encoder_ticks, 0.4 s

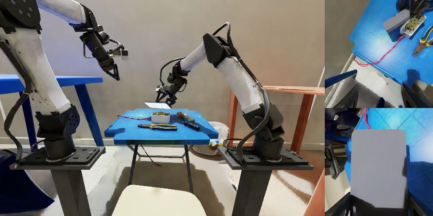R joints 28 130 108 -59 -41 -13, 360 11 96, -21 65 -73, 64 -48 -60, 78. L joints -3 76 81 -67 19 55, 302 240 252, 42 -35 -84, -84 -50 -22, 60. Camera -306 0 247, 97 0 -26, 0 -100 0
2369,3523,3274,1373,1578,1898,78,2013,2916,2970,1283,2266,2673,60

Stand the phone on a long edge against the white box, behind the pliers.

2351,3470,3221,1341,1433,1838,67,1929,2933,2852,1447,2392,3017,60
